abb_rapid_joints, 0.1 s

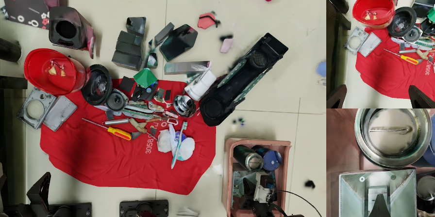R joints -80 115 90 -59 -26 -75, 145 -539 81, 44 -2 -90, -5 -100 0, 0. L joints -15 78 98 -83 -7 -13, 280 102 296, 46 0 -89, 0 -100 0, 92. Camera 464 -167 693, -7 -9 -99, 1 -100 9
T_ROB_R: MoveAbsJ [-79.7,114.7,90.1,-58.8,-25.7,-75.0], vmax, fine, tool0;
T_ROB_R: g_MoveTo 0.0;
T_ROB_L: MoveAbsJ [-14.7,77.9,98.1,-83.3,-6.9,-13.0], vmax, fine, tool0;
T_ROB_L: g_MoveTo 91.7;

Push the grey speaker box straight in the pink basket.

T_ROB_R: MoveAbsJ [-78.5,118.1,86.2,-53.3,-28.5,-76.9], vmax, fine, tool0;
T_ROB_L: g_MoveTo 92.2;
